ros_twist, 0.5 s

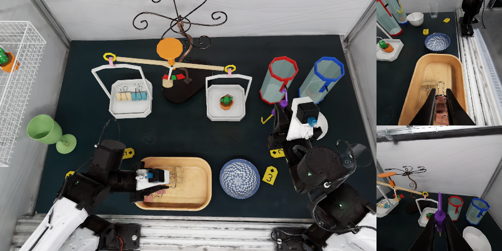R 287 -178 320, 99 15 -9, 15 -99 0, 14. L 143 120 140, 8 -79 -61, -100 -7 -4, 17. Camera 9 0 876, 39 7 -92, 2 -100 -7

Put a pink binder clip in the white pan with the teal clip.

right_twist: {linear: {x: 0.000, y: 0.000, z: 0.000}, angular: {x: 0.00, y: 0.00, z: 0.00}}
right_gripper: {position: 0.000}
left_twist: {linear: {x: 0.078, y: 0.078, z: 0.052}, angular: {x: 0.02, y: -0.05, z: 0.71}}
left_gripper: {position: 0.010}
